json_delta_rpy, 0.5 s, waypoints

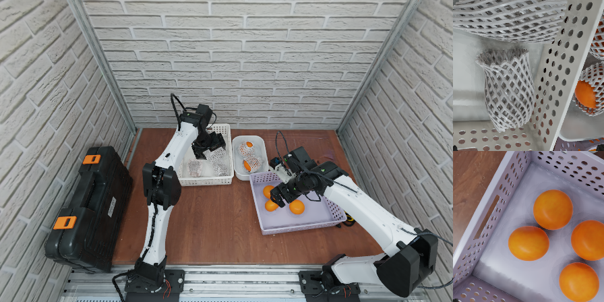R 259 -150 181, 29 21 -93, 59 -81 0, 93. L 465 113 152, 16 -33 -93, 29 -89 37, 92. Camera -130 58 897, 63 0 -78, 1 -100 0

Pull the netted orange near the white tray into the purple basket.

{"right": {"position": {"x": -0.5, "y": -0.3, "z": 2.9}, "rotation": {"roll": 0.0, "pitch": 0.1, "yaw": 0.0}, "grip": 1.00}, "left": {"position": {"x": -1.2, "y": 3.4, "z": 17.2}, "rotation": {"roll": -1.0, "pitch": -1.6, "yaw": -0.5}, "grip": 1.00}}
